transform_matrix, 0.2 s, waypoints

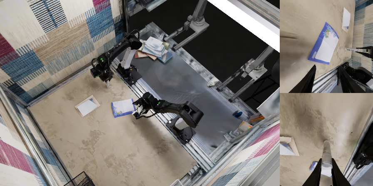R 168 -313 92, 4 1 -100, -100 -2 -4, 24. L 129 -16 79, 42 -62 -66, 6 -71 70, 55. Camera 485 467 1491, -28 -35 -89, -77 63 0
right matrix: 0.016 -0.999 0.043 0.168 -1.000 -0.016 0.010 -0.313 -0.009 -0.044 -0.999 0.092; gripper: 0.024
left matrix: 0.906 0.060 0.420 0.129 0.335 -0.709 -0.621 -0.016 0.261 0.703 -0.662 0.079; gripper: 0.055

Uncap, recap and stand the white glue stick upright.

right matrix: 0.011 -1.000 -0.007 0.158 -1.000 -0.011 0.004 -0.315 -0.004 0.007 -1.000 0.088; gripper: 0.013
left gripper: 0.056
